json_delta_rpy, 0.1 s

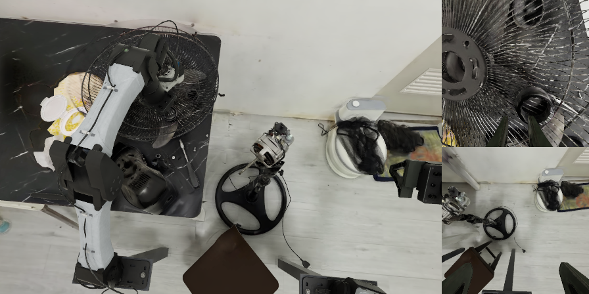R 277 -349 312, 47 3 -88, 3 -100 -2, 92. L 463 226 102, 4 -3 -100, -49 -87 1, 23. Camera 134 23 820, 30 3 -95, 9 -100 0

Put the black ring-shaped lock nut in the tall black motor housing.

{"left": {"position": {"x": 0.0, "y": -0.3, "z": -1.5}, "grip": 0.24}}
